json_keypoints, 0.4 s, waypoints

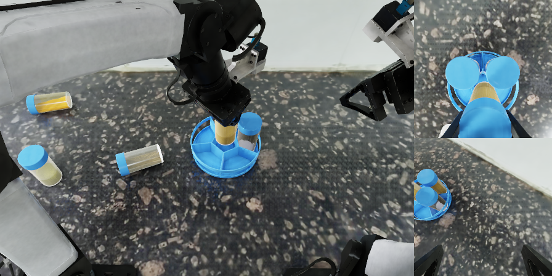R 285 -264 197, 54 39 -75, 58 -82 -1, 94. L 280 -25 135, 22 -23 -95, -72 -69 0, 47. Camera -78 -1 547, 59 2 -81, 2 -100 -1
{"right": {"points": [220.0, -310.7, 286.7, 251.6, -217.6, 197.3, 317.4, -310.9, 196.3]}, "left": {"points": [253.0, 2.8, 248.6, 255.9, -48.1, 135.0, 304.0, -1.9, 135.1]}}

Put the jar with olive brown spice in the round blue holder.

{"right": {"points": [220.2, -310.7, 286.9, 251.7, -217.4, 197.6, 317.7, -310.8, 196.5]}, "left": {"points": [250.0, 6.5, 238.6, 273.2, -32.0, 126.9, 288.7, -17.1, 127.0]}}
